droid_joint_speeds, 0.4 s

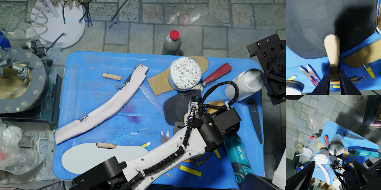R joints -11 117 126 -90 0 53, 401 -305 221, 14 -3 -99, -88 -45 -11, 94. L joints -58 138 113 -65 0 -52, 247 -164 13, -1 0 -100, -10 -100 0, 20. Camera 204 -33 826, 20 1 -98, 7 -100 0

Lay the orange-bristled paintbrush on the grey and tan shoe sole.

[0.00, 0.00, 0.00, 0.00, 0.00, 0.00, 0.00, 0.00, -0.05, 0.17, -0.24, -0.01, 0.00, 0.83]
